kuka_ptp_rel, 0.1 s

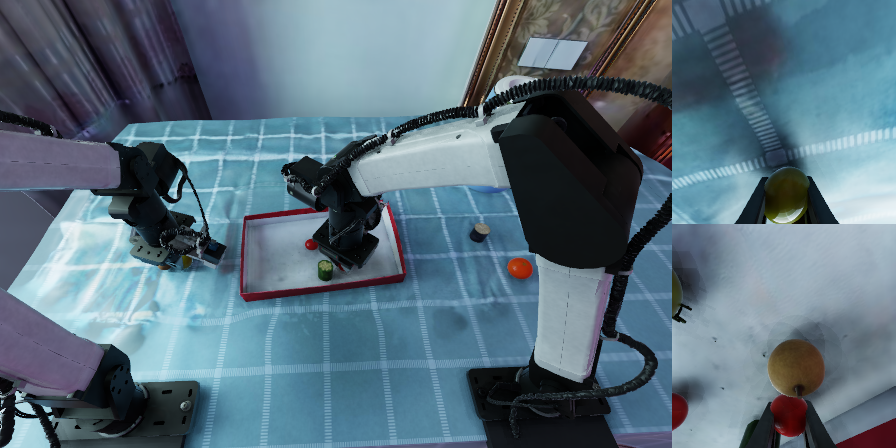R joints 51 116 80 -54 0 87, 233 -26 20, -1 -1 -100, -60 -80 1, 20. L joints -3 94 49 -45 0 105, 255 294 16, 0 0 -100, -95 31 0, 25. Camera -73 9 551, 61 -3 -80, -4 -100 1

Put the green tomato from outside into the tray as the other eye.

R: PTP_REL {A1 0.00, A2 -0.30, A3 0.43, A4 -0.73, A5 0.00, A6 0.00}
R: GRIP(39.1)
L: PTP_REL {A1 -0.05, A2 -0.96, A3 1.17, A4 -2.21, A5 0.00, A6 -0.05}
L: GRIP(23.2)
